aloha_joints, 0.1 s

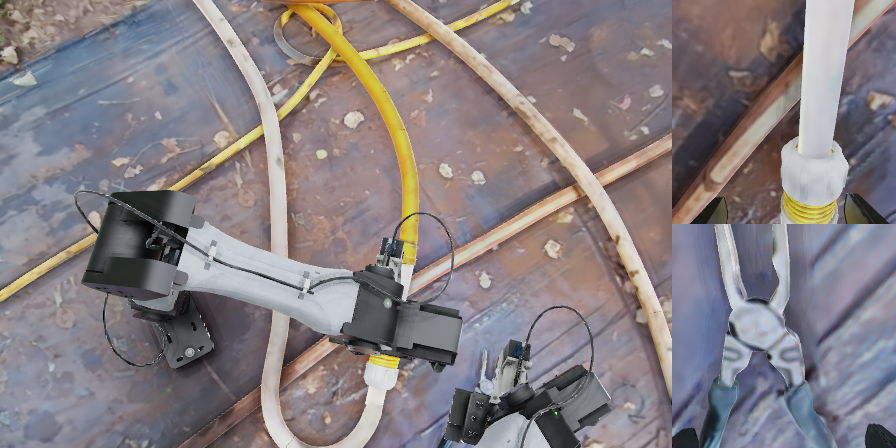R joints 2 109 72 -52 0 -46, 340 -183 35, 1 -1 -100, 74 -67 1, 89. L joints -40 98 69 -58 -7 -89, 257 10 84, 13 6 -99, 76 -64 7, 64. Camera 150 -75 1003, 13 25 -96, 89 -45 0
[-0.692, 1.712, 1.209, -1.005, -0.129, -1.561, 0.69, 0.037, 1.907, 1.251, -0.907, 0.004, -0.796, 0.97]

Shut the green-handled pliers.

[-0.702, 1.647, 1.290, -1.076, -0.094, -1.567, 0.69, 0.041, 1.928, 1.203, -0.874, 0.007, -0.798, 0.97]
